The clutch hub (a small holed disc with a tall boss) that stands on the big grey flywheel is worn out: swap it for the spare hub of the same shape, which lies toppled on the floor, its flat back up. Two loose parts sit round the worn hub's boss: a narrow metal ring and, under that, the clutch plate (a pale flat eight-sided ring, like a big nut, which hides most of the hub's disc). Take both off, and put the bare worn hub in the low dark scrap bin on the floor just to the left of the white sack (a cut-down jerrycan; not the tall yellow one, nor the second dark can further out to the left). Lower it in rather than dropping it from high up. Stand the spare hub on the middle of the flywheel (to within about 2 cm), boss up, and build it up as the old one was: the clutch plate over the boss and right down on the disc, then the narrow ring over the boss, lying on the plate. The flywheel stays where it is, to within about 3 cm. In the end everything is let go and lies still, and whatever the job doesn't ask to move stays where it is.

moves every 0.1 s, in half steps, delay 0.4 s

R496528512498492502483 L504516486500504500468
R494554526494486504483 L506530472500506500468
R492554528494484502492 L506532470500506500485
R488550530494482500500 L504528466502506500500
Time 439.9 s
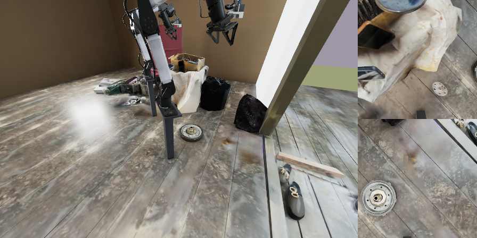C535 R552509415548586517535499406092 L489512580544589514535498406092

R488552530494480496500 L504532462504506498500
R486562536492478498500 L504540458504508498500
R488542526492484498500 L500528472
R488544526492484500500 L502526472502502498500
R492548528494482498500 L506532468502504498500
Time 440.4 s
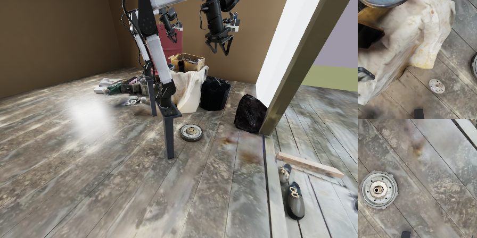C535 R551523420542589518543498410075 L492520574543589510529497404060

R488564534492478500500 L506542458502506500500
R490544526494482498500 L502528472
R490544526494482498500 L502528472502502498500
R494550530494480498500 L504532470504504496500
R488564536492478500500 L504542460502508498500
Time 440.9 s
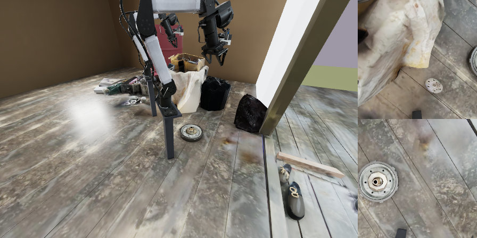C535 R549537427536591519554496416075 L494529566543590508522497403060

R492546526494484500500 L502530474
R492552524494484502500 L504530474502502500500
R496560528492482502500 L506534470504504498500
R490578536490478504500 L506544464504506500500
R490558526492482504500 L500530476
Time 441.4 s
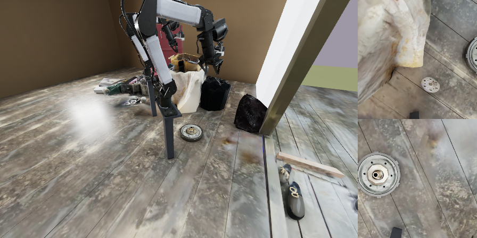C535 R546549433533593519565493424075 L495538558543590505516498401060

R490556522492482502500 L502530478502504498500
R494560528494482500500 L506536474502504496500
R490576532492478504500 L504546466502508498500
R488558522492484506500 L500532476
R490558522492482504500 L502534478502504500500
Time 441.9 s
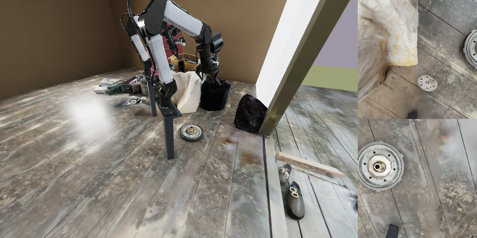C535 R545561437529594519572492431075 L497545552542591504511499401060

R494562528494480500500 L506540474502506500500
R488578530492478504500 L504554468502508502500
R484560518492484506500 L502544478
R488558520492484504500 L500544480502504502500
R492562526494482500500 L504546476502506500500
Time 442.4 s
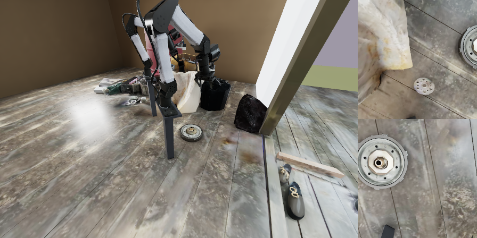C535 R544576444524595518581491442075 L498554545543590500504499400060

R486580528492478504500 L502558470504508502500
R484562516492484506500 L500546480504506504500
R486560518492484504500 L498546482504504504500
R492562524494482502500 L504548480502506500500
R486580526492478504500 L502560474502508502500
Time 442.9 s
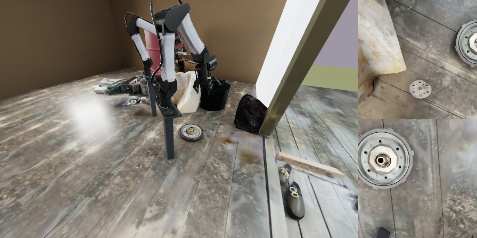C535 R542589448520597517586491450075 L500563539543590498498499400060

R484562514492482504500 L496548482502506504500
R484560514492482504500 L496548482502506504500
R488564520494482502500 L500550480502508502500
R486580526492480504500 L498562474502510504500
R490558520494484502500 L494550482502508504500
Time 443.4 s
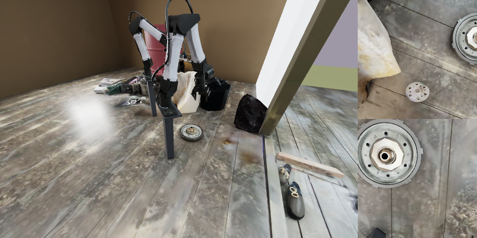C535 R540603452514598514591492460075 L500573535541591496492499400060

R498554526496484500500 L494548484502508504500
R508556536500482498500 L498552480502510502500
R502574538498480500500 L496564476502512504500
R500554528498484500500 L490550484502510504500
R500554530498482500500 L490548484502510504500
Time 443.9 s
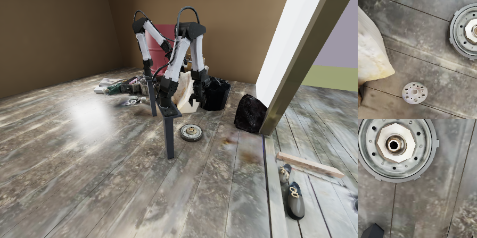C535 R536616453510599510595494469075 L501582531541591494487499401060

R504560536498482498500 L496552480502512502500
R500576540498480500500 L494564476502514504500
R496556528498484500500 L488552484502512506500
R498556528498484500500 L488550484502512504500
R502564534498482500500 L494552480502514502500
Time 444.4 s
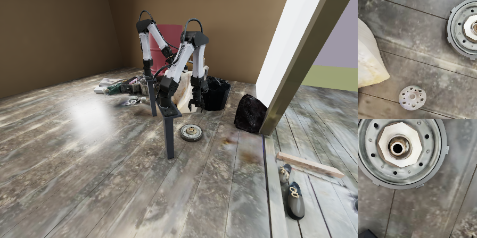C535 R535632458507600507598495480075 L503594526540591492482500402060

R500580538498478500500 L490566478502516504500
R496560528498482500500 L486550484502512506500
R498558528498482500500 L486550484500512506500
R500562534498482500500 L494550478498514502500
R498570534498482500500 L490556478500516504500
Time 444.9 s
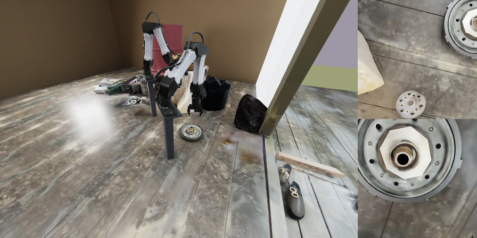C535 R533645461504600504599497489075 L503604523539592491476501403060

R492562522496484502500 L486550480500514506500
R494550520496486502500 L492536482500512502500
R498540522498488500500 L498528482498510500500
R498534518500488500500 L500522482498510500500
R496530514498490500500 L500520484498510502500
